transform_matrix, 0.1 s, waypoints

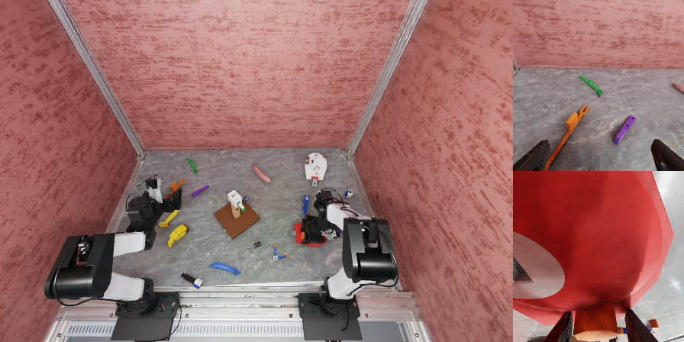R 243 -255 25, 3 34 -94, -100 0 -3, 42. L 385 298 142, 96 -13 -24, -11 -99 9, 90. Camera -124 -60 889, 64 0 -77, 0 -100 0
right matrix: 0.012 -0.999 0.031 0.243 -0.940 -0.001 0.342 -0.255 -0.342 -0.034 -0.939 0.025; gripper: 0.042
left matrix: 0.253 -0.112 0.961 0.385 0.061 -0.989 -0.132 0.298 0.965 0.092 -0.244 0.142; gripper: 0.090

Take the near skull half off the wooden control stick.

right matrix: 0.020 -0.999 0.034 0.243 -0.942 -0.007 0.336 -0.255 -0.336 -0.038 -0.941 0.029; gripper: 0.043
left matrix: 0.253 -0.112 0.961 0.385 0.061 -0.989 -0.132 0.298 0.966 0.092 -0.243 0.142
